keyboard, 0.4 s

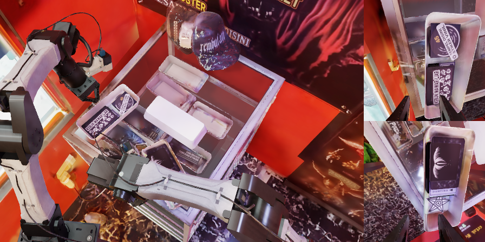R -77 844 195, 11 97 23, 85 -21 47, 39. L -268 852 464, 23 97 -5, 71 -20 -68, 40. Camera 938, 0 91 41, 100 0 0

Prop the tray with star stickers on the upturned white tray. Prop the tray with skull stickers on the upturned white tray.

R> f1
